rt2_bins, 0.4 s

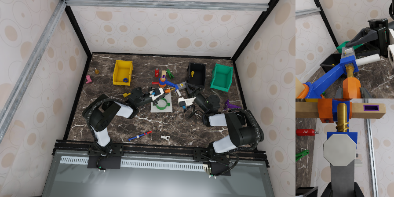R 353 -147 189, 78 63 3, -3 0 100, 24. L 306 -26 191, 42 -91 1, -85 -40 -33, 23. Camera -156 48 978, 46 3 -89, 5 -100 0

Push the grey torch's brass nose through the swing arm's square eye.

0 128 128 128 128 128 128 255 130 124 127 126 126 127 205
